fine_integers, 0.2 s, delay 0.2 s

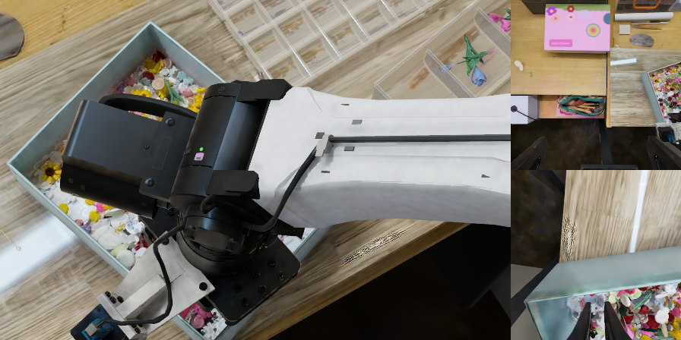R 233 17 42, -1 14 -99, 98 18 1, 14. L 273 278 312, 46 2 -89, 2 -100 -1, 95. Camera 58 74 844, 27 -15 -95, -50 -87 0
23279,1737,4191,-19484,-23347,-1515,1440,27306,27818,31249,-30409,-276,-7407,9460

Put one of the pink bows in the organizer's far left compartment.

23027,2325,4213,-19436,-23109,-1572,1416,27300,27818,31259,-30411,-279,-7410,9460
